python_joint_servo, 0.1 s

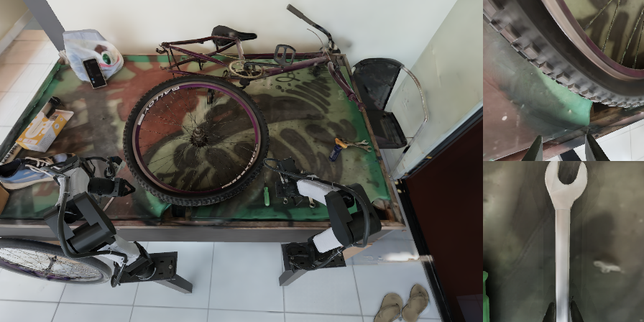R joints 18 84 36 -24 5 18, 270 -237 25, 33 2 -94, -2 -100 -2, 10. L joints 32 91 64 -63 30 41, 274 383 122, 28 -41 -87, -21 -91 36, 33. Camera -171 -30 978, 54 -3 -84, -7 -100 -1
right.servo_j([0.311, 1.474, 0.634, -0.414, 0.092, 0.321])
right.gripper.move(0.010)
left.servo_j([0.559, 1.580, 1.118, -1.099, 0.527, 0.715])
left.gripper.move(0.033)

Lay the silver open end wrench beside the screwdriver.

right.servo_j([0.321, 1.499, 0.613, -0.374, 0.116, 0.313])
right.gripper.move(0.000)
left.servo_j([0.657, 1.717, 1.193, -1.006, 0.327, 1.040])
left.gripper.move(0.034)
